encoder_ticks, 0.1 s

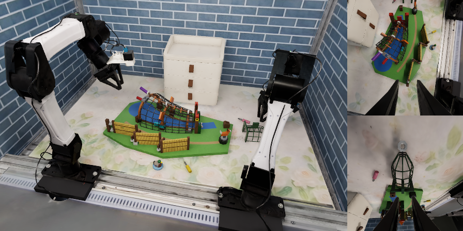R joints -13 112 92 -78 -12 64, 336 -349 113, -8 24 -97, -98 -20 4, 25. L joints -7 83 86 -84 29 72, 251 196 249, 7 -49 -87, -99 -16 1, 37. Camera -467 -153 704, 77 15 -62, 20 -98 0
1902,3321,3092,1166,1913,2778,25,1965,2996,3028,1088,2374,2866,37

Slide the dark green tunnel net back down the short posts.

1903,3312,3055,1219,1896,2807,24,1965,2996,3028,1088,2374,2866,37
